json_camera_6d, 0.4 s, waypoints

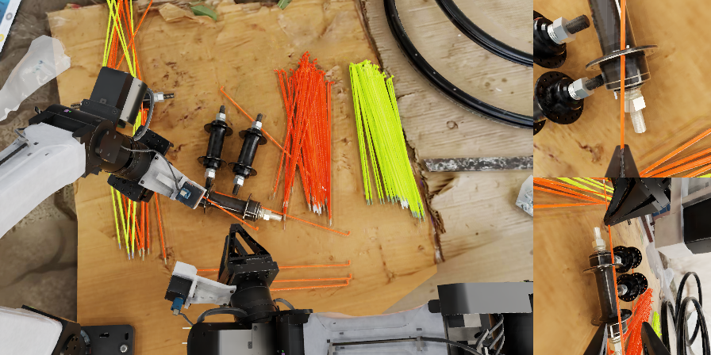R -49 91 738, -26 -77 58, 30 -64 -71, 30. L -160 -2 798, 35 22 91, -51 86 -1, 2. Camera 802, 0 -32 -95
{"right": {"position": [-0.049, 0.091, 0.738], "rotation": [-0.917, 0.014, -0.398, 0.297, -0.640, -0.708], "gripper": 0.030}, "left": {"position": [-0.160, -0.002, 0.798], "rotation": [0.788, 0.461, -0.409, -0.510, 0.860, -0.015], "gripper": 0.002}}

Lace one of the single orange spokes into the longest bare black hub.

{"right": {"position": [-0.054, 0.090, 0.731], "rotation": [-0.913, 0.012, -0.408, 0.308, -0.636, -0.708], "gripper": 0.030}, "left": {"position": [-0.160, -0.002, 0.797], "rotation": [0.788, 0.460, -0.409, -0.511, 0.860, -0.016], "gripper": 0.000}}
